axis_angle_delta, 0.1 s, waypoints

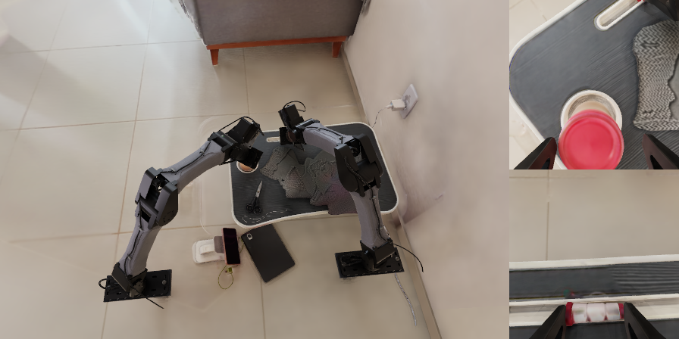R 518 -194 19, 53 -3 -85, -2 -100 2, 52. L 411 -15 74, 36 -28 -89, -57 -82 2, 78. Camera -135 -4 995, 46 -3 -88, -9 -100 -2

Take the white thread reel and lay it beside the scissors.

right position: -1.9 1.2 7.0; rotation: 0.43 -0.90 -0.06 2.2; gripper: 4.7
left position: -1.5 0.1 3.5; rotation: -0.70 0.71 0.09 9.3; gripper: 6.9
